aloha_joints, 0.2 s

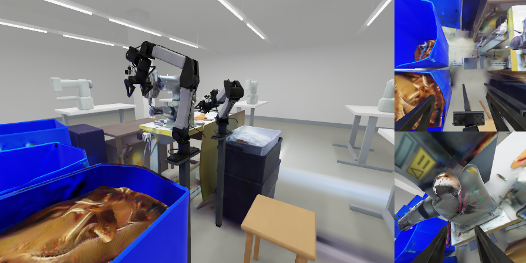R joints -42 46 18 4 -39 23, 275 -322 170, 95 2 -32, -19 -77 -61, 51. L joints 13 77 100 -83 7 11, 283 276 320, 48 0 -88, 0 -100 0, 92. Camera -524 910 369, 53 -81 -26, -84 -55 0
[0.219, 1.350, 1.741, -1.454, 0.118, 0.196, 1.00, -0.726, 0.809, 0.316, 0.067, -0.685, 0.403, 0.55]

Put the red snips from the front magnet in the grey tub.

[0.219, 1.350, 1.741, -1.454, 0.118, 0.196, 1.00, -0.728, 0.894, 0.231, 0.401, -0.713, 0.545, 0.55]
